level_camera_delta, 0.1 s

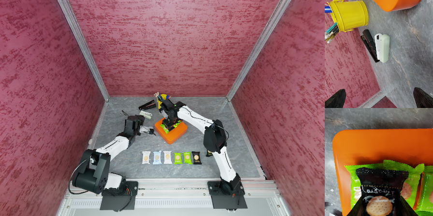R 54 800 509, -13 98 17, 77 -1 64, 41. L -145 767 513, 15 55 82, -26 82 -50, 91. Camera 893, 1 77 64, 100 -1 0

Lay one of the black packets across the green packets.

R498497500501500502498 L500500500500500500501
